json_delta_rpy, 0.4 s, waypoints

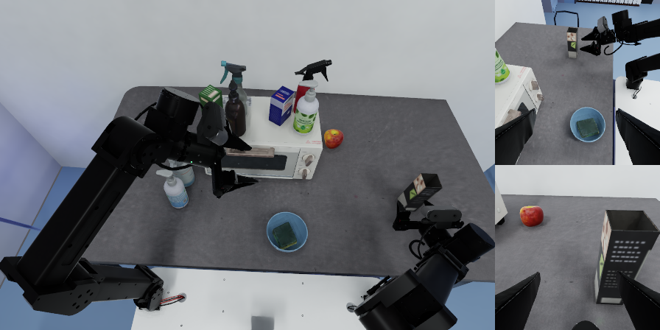R 248 -422 122, 94 2 -35, 2 -100 0, 77. L 202 47 370, 13 -84 -53, -99 -16 -1, 79. Camera -125 41 845, 56 1 -83, 3 -100 1

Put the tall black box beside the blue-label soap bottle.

{"right": {"position": {"x": -0.9, "y": -50.9, "z": 6.3}, "rotation": {"roll": -0.4, "pitch": -0.8, "yaw": -3.0}, "grip": 0.84}, "left": {"grip": 0.87}}
